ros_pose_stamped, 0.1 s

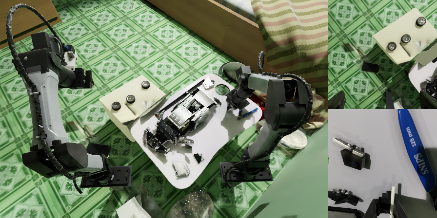R 318 -298 286, 11 9 -99, -82 -56 -14, 23. L 274 350 570, 45 1 -89, 2 -100 0, 93. Camera -181 34 1121, 52 1 -86, -3 -100 -3
right_pose: {position: {x: 0.3177, y: -0.2982, z: 0.2856}, orientation: {x: -0.882, y: 0.466, z: -0.026, w: 0.063}}
right_gripper: {position: 0.0227}
left_pose: {position: {x: 0.2736, y: 0.3503, z: 0.5698}, orientation: {x: -0.973, y: -0.009, z: -0.230, w: 0.005}}
left_gripper: {position: 0.0932}

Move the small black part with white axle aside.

right_pose: {position: {x: 0.3127, y: -0.2974, z: 0.2785}, orientation: {x: -0.882, y: 0.466, z: -0.020, w: 0.062}}
right_gripper: {position: 0.0192}
